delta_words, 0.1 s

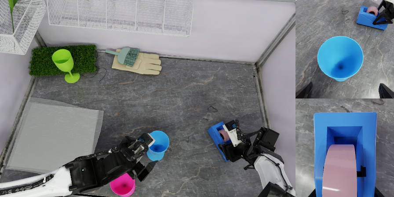R 349 869 248, -26 83 50, 90 2 43, 59. L 9 730 176, 64 62 46, 62 -5 -78, 91. Camera 913, 2 88 47, 100 -2 0

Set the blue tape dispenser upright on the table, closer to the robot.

R right 2 down 8 near 1 tipnear 1 close 14 L right 5 up 7 near 1 ccw 1
